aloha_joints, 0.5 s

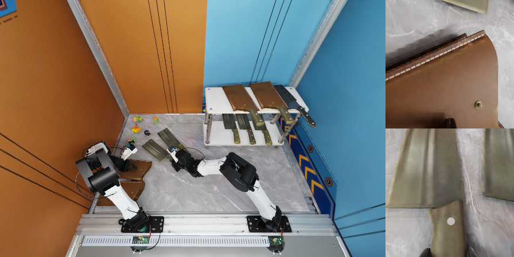R joints 57 132 82 17 8 4, 349 184 16, 56 61 -56, 74 -67 2, 32. L joints 37 110 72 -69 32 70, 276 397 47, 12 -58 -81, -51 -73 45, 0. Camera -136 53 891, 64 1 -77, 0 -100 -1
[0.644, 1.924, 1.261, -1.205, 0.562, 1.219, 0.00, 0.990, 2.308, 1.428, 0.290, 0.132, 0.065, 0.33]

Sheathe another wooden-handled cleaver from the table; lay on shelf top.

[0.627, 1.957, 1.218, -1.170, 0.510, 1.222, 0.00, 0.991, 2.248, 1.426, 0.327, 0.144, 0.079, 0.00]
